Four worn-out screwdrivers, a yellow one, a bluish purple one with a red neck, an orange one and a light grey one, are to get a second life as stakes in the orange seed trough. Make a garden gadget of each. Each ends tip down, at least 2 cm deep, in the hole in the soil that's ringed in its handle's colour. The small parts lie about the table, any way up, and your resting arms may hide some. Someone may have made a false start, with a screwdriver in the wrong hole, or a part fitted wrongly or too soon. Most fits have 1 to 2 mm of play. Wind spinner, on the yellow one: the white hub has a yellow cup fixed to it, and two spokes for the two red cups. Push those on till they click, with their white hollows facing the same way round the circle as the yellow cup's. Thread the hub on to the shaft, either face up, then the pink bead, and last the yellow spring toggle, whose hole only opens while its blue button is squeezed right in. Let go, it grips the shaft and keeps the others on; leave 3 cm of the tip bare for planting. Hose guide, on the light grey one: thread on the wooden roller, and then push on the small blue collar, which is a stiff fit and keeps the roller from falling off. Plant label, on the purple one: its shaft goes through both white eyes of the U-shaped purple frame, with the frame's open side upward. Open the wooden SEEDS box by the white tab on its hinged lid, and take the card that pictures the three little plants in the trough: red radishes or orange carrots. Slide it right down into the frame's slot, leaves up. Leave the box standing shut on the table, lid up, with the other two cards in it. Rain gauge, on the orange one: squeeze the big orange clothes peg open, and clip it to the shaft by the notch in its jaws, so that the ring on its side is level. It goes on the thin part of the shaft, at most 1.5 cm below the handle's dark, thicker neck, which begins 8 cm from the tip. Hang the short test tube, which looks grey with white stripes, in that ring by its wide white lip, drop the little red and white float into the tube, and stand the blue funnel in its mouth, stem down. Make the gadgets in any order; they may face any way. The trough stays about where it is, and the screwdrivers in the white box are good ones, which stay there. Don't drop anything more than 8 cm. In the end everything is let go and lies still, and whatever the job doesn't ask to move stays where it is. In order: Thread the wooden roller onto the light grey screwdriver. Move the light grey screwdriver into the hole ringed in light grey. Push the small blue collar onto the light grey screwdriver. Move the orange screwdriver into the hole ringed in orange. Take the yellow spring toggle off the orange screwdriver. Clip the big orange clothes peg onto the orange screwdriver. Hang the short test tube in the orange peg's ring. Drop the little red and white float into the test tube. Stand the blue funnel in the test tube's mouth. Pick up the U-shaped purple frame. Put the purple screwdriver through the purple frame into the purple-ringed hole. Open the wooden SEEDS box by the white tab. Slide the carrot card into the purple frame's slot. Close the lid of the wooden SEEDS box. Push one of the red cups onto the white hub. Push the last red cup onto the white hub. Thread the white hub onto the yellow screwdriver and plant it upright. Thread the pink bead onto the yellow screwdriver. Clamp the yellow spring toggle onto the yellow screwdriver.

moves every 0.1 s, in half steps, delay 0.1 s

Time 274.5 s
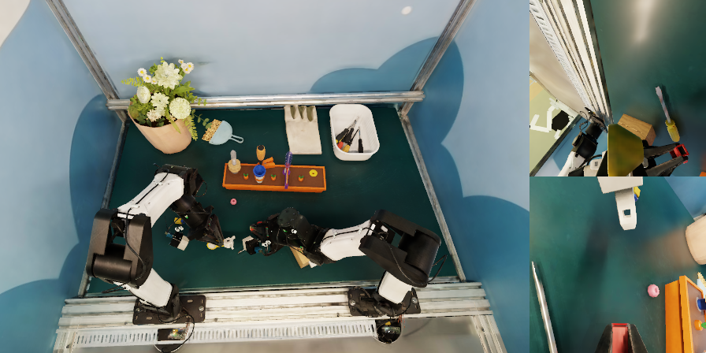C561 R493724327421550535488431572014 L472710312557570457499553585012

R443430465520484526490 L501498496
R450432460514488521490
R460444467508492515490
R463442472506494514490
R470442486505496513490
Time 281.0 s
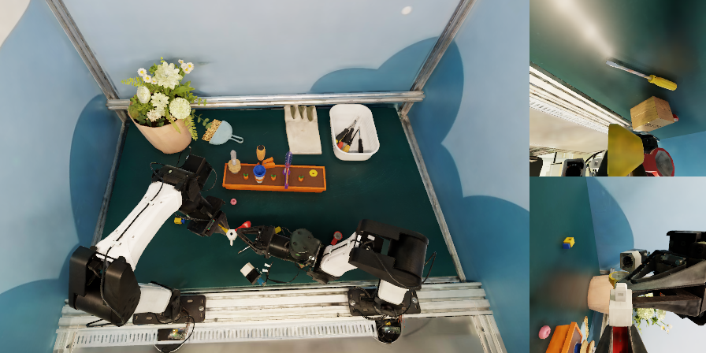C561 R485700316406506535493400498014 L476701318548586482547492588012

R493500493 L504500498
R494500495 L506500500
R494500495 L504500501
R495500493 L506500500
R497500494 L507500501
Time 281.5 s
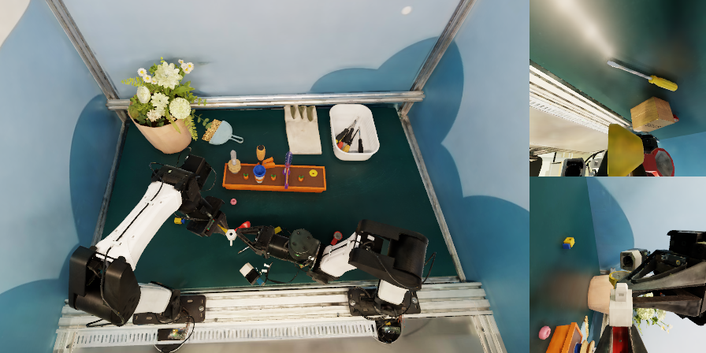C561 R484700316407506535493400498014 L475701318548586482547493588012

R497498494 L507498501
R496498496 L507498501
R497498497 L506498503
R497498497 L506498503
R498498496 L507498501
R498498496 L506498503
R498498496 L506498503
R498498496 L506498503
R498498496 L506498503
R503498500 L506498503
R509500502 L506498503
R513498506 L506498503
R517496510 L506498503
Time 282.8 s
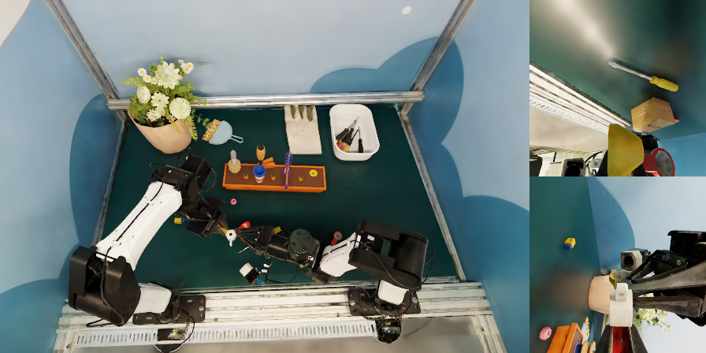C561 R484700316406507535492400499014 L475701318548586482547493588012

R516498509 L506498503
R516498506 L506498500
R514498505 L504498498
R514498505 L503498497
R514498505 L503498497
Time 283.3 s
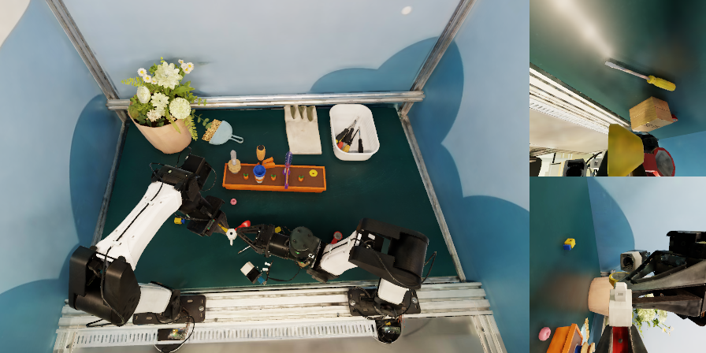C561 R484700317406507533492400499014 L476701318548586483547492588012

R514498505 L503498497
R513498504 L503498497
R511498502
R509502502
R507502504
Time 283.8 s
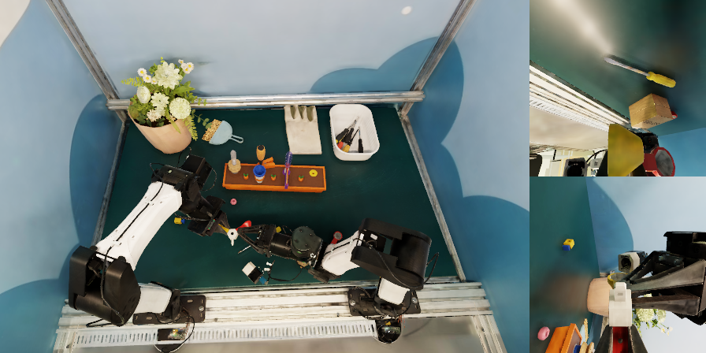C561 R485700316406506532493400499014 L477700318550585482547491588012

R504504504 L494502500
R503504503 L494502500
R503504503 L494502500
R503504503 L494502500
R502504504 L494502500
R502504504 L494502500
R502504504 L494502500
R500504503 L494502500
R501504501 L494502500
R501504501 L494502500
L494502500
R501504501500502500516 L494502500
R501504501500502500516 L494502500
R501504501500502500514 L494502500
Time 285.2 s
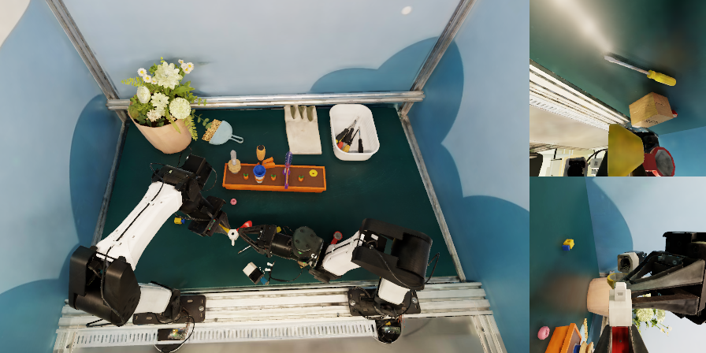C561 R486700316406506532493400499021 L477700318550584481547491588012

L494502503
L494504503
L494504503
R511498494499498501500 L494504503
R522498488 L496504502
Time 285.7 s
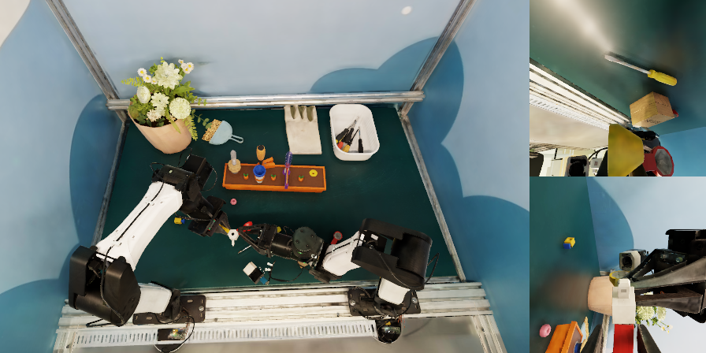C561 R486700316406506533493400499028 L477700318550584481547491588012

R547492481492500503500 L496502502
R567480477487502505500
R566470484475506504500
R551464495465510503500
R538468505445516501500
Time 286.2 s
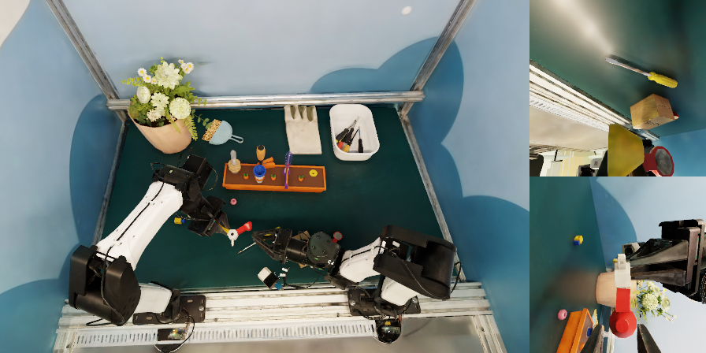C561 R496698313406507534494400506029 L477700318549585481547492588012

R539490508426520498500
R552514512400530491500
R563522514382540487500
R576530512368552485500
R587542506359560483500
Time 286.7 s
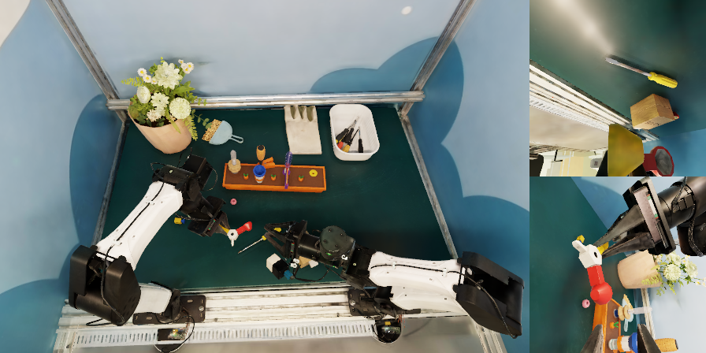C561 R505689314411520542504414551029 L477700318549585481547492588012

R596566501355568482500
R605576498353576480500
R607574492360586484500
R607560486365592488500
R604554484375598492500
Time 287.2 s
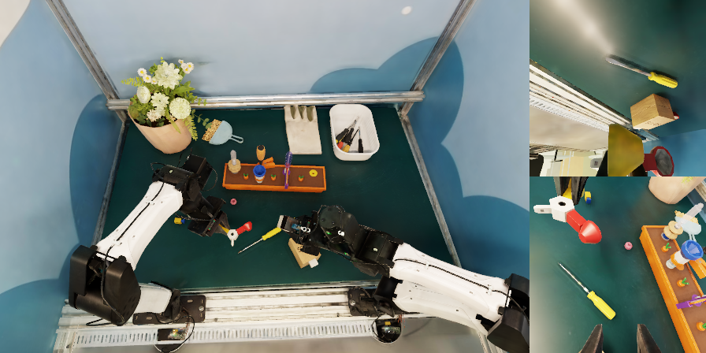C561 R520694319434560544537474589029 L476700318549585481547492588012

R603554482379604493500
R598552478385608493500
R595548476391612493500
R592544476399616492500
R589542476405618489500
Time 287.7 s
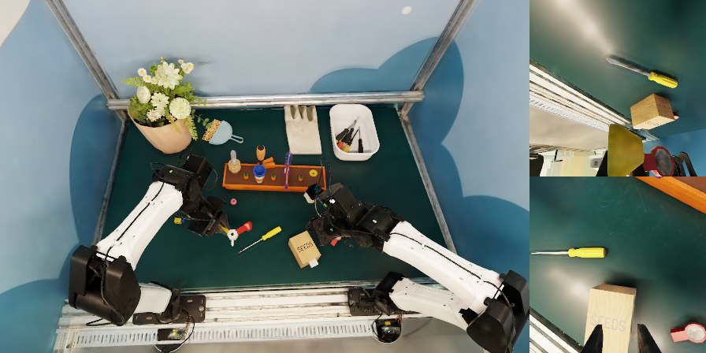C561 R541705322467591526591523536029 L476700318549585481547492588012

R587546476413614486500
R582546478418612483500
R571550475430596482500
R558550477440582483500
R539536478456558489500
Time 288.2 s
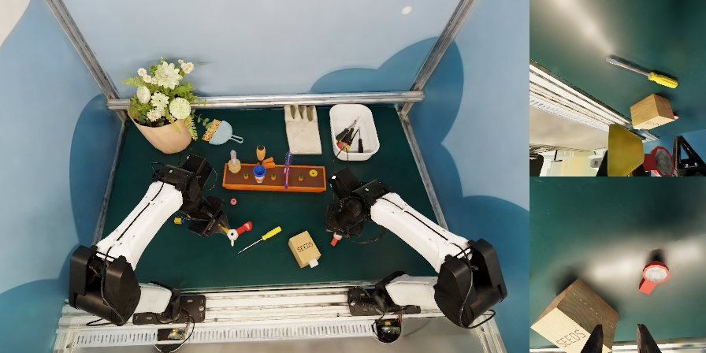C561 R556717323486599500593513465029 L476700318549585481547492588012

R527526479466540493500
R513508480479522497500
R506498478484510499500
R503492479489504501500
R503492479489502501500
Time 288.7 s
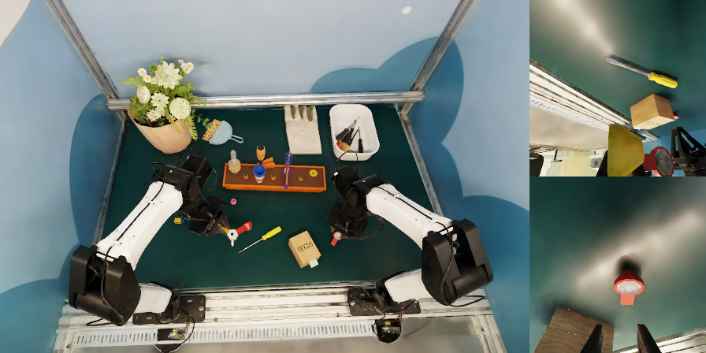C561 R560723323489599489583504444029 L476700318549585481547492588012

R503492479489500501500
R503492479489500501500
R503492481490500499500
R502494486493500499500
R501494493
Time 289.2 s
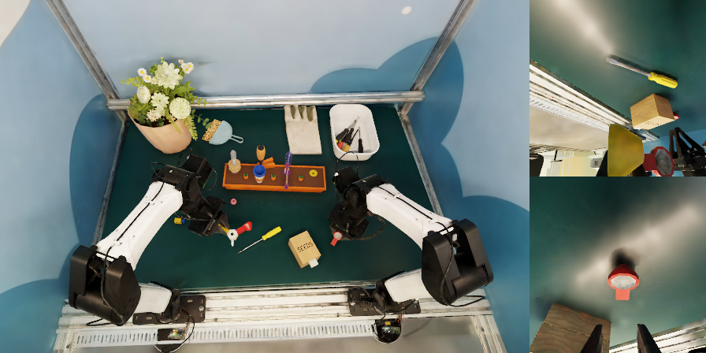C561 R560722321489598486582501443029 L476700318549585481547492588012

R499494499
R497496503
R499498504
hold
hold
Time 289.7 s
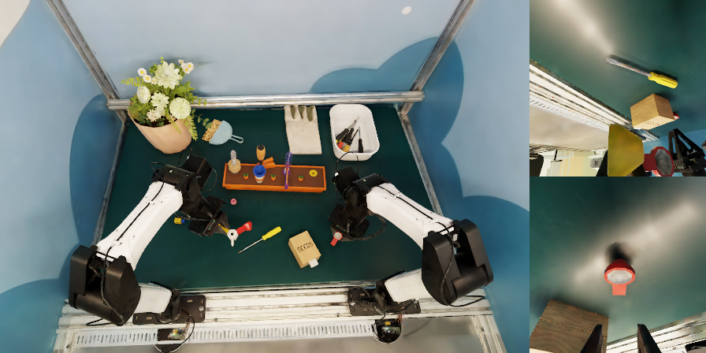C561 R560722320489598484582500443029 L476700318549585481547492588012

hold
R496526499
R494552495
R494572492
R494580489
R491562498
R490546505
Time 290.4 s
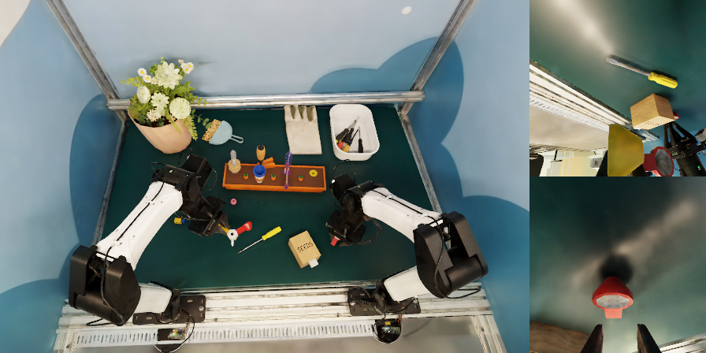C561 R560730318490598483582498443029 L476700318549585481547492588012

R492528506
R494520500
R498514496
R500514492
R501514490
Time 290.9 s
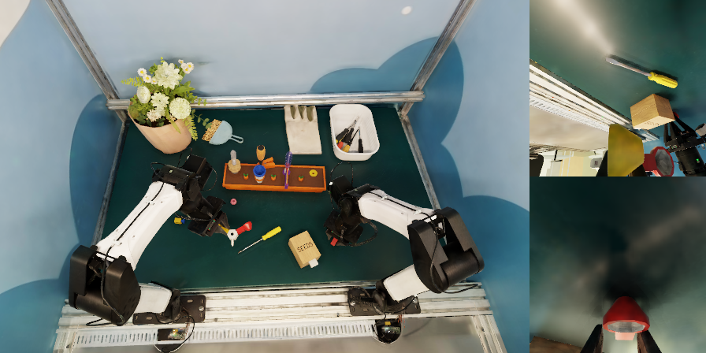C561 R559734320488598486582502443029 L476700318549585481547492588012

R502514489
R501510490
R500506494
hold
hold
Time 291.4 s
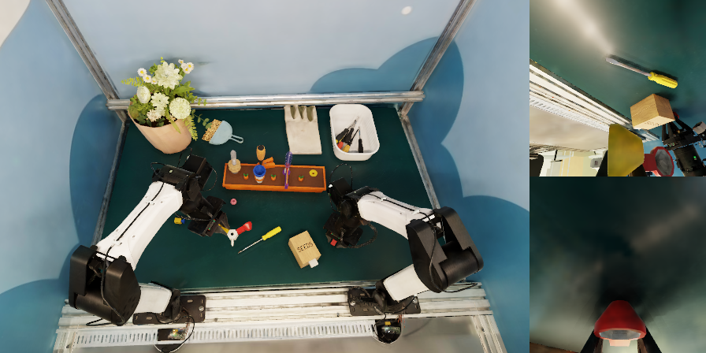C561 R559735319489598485582501443029 L476700318549585481547492588012

hold
hold
R501500499499500501471
R501500499499500501471
R501500501500500500487
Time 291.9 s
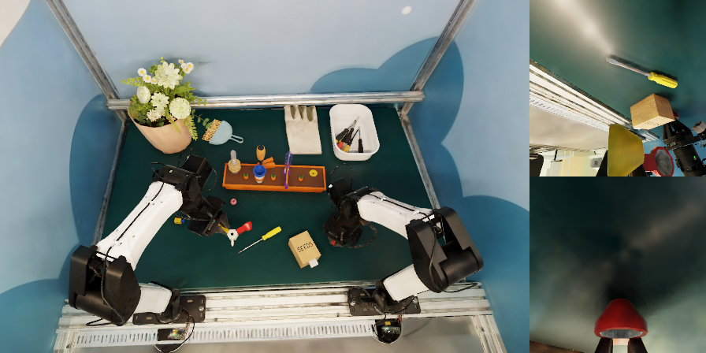C561 R559735319488598485582501443013 L476700318549585481547492588012

R501500501499500499488
R501500501500500497487
R503492503
R504482501
R504460501
R503440503
R500434508
R500438506
R503458500
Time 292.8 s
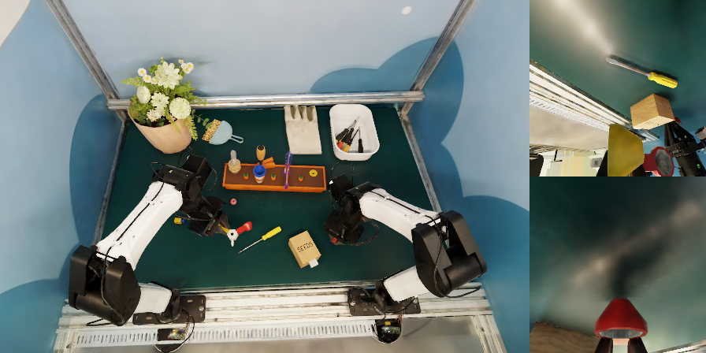C561 R559730319488598484582501443013 L476700318549585481547492588011

R506472497
R504480501
R500480506
R500480508
R500480508
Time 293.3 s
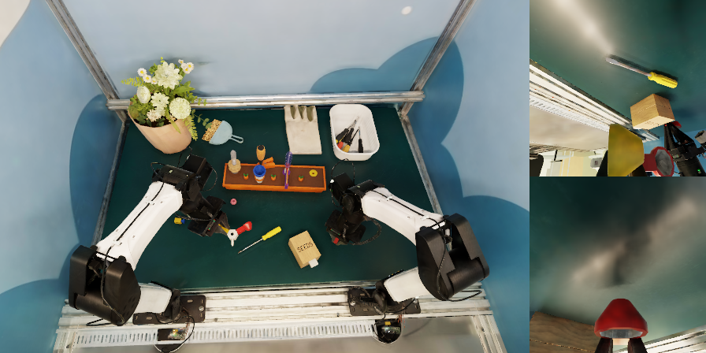C561 R559727318489598482582499443013 L476700318549585481547492588011

R500484508
R500490506
R501496501
hold
hold
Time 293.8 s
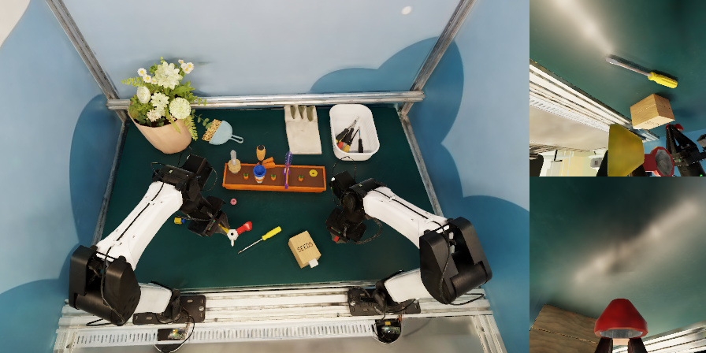C561 R559725318488598484582501443013 L476700318549585481547492588011

hold
hold
R493478499511466518490 L501502514483478498490
R486458495522432536490 L500502530467454495490
R474434496539408552490 L493508556452434494490
R463424493551396560490 L489518571442424493490
